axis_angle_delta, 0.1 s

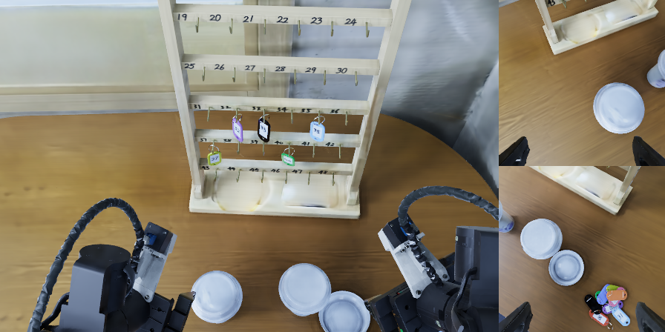R 261 -191 184, 49 28 -83, 50 -87 0, 93. L 278 139 151, 61 -29 -74, -44 -90 -1, 93. Camera -2 -2 947, 51 2 -86, 1 -100 -2

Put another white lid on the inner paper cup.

right rotation: -0.85 -0.24 -0.47 0.1; gripper: 9.3
left position: -1.9 4.6 3.0; rotation: 0.33 0.81 -0.49 9.2; gripper: 9.3
